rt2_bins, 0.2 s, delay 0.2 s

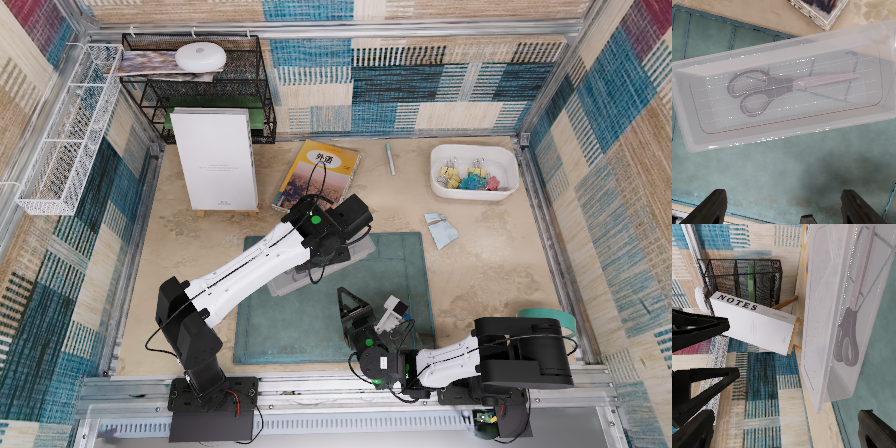R 169 1 140, 89 42 -14, -13 -6 -99, 87. L 260 55 196, 28 7 -96, 25 -97 0, 68. Camera -87 11 997, 47 1 -88, -2 -100 -2

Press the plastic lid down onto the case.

0 128 128 128 128 128 128 2 128 128 128 128 128 128 55
